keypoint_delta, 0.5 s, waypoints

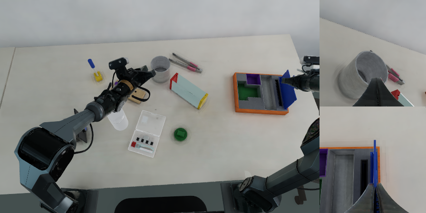R 531 738 418, 3 85 53, 100 2 -8, 3. L -63 691 448, 40 42 81, 83 -55 -13, 0. Camera 860, -1 92 39, 100 1 0

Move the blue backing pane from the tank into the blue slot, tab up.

R498508498506497505497496506 L500500500
